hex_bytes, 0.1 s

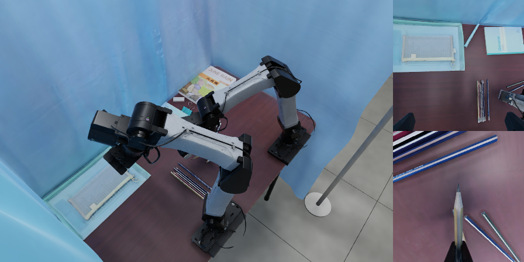R 28 931 606, 1 100 1, -47 -1 88, 6. L -190 668 443, -30 85 43, 66 -14 74, 94. Camera 1005, -1 80 60, 100 1 0

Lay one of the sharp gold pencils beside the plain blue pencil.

85079D82580A7FFA4AFFF800800800800800800000
